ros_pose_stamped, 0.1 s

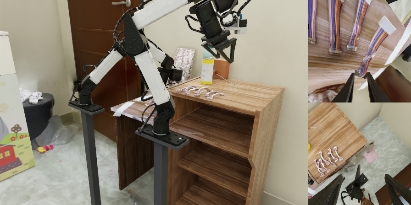R 135 -416 394, 37 -31 -88, -64 -77 0, 94. L 355 67 68, -2 34 -94, -43 84 32, 29. Camera -644 -741 523, 73 59 -35, 63 -77 0
right_pose: {position: {x: 0.1354, y: -0.4159, z: 0.3939}, orientation: {x: 0.911, y: -0.330, z: 0.234, w: 0.087}}
right_gripper: {position: 0.0940}
left_pose: {position: {x: 0.3553, y: 0.0668, z: 0.0684}, orientation: {x: -0.220, y: 0.960, z: 0.171, w: 0.026}}
left_gripper: {position: 0.0286}

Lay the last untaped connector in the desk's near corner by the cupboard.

right_pose: {position: {x: 0.1355, y: -0.4156, z: 0.3938}, orientation: {x: 0.910, y: -0.330, z: 0.234, w: 0.087}}
left_pose: {position: {x: 0.3469, y: 0.0747, z: 0.0345}, orientation: {x: -0.204, y: 0.957, z: 0.208, w: 0.017}}
left_gripper: {position: 0.0246}
